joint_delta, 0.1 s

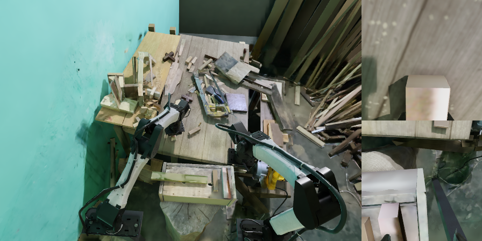R joints 26 90 60 -53 4 29, 263 -181 210, 13 -1 -99, -5 -100 0, 49. L joints -24 159 130 -59 -7 -42, 485 112 41, 9 10 -99, 32 -95 -7, 27. Camera -125 42 1076, 56 3 -83, 7 -100 1

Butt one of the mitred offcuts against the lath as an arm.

R500500500500500500501 L498456521438500500484
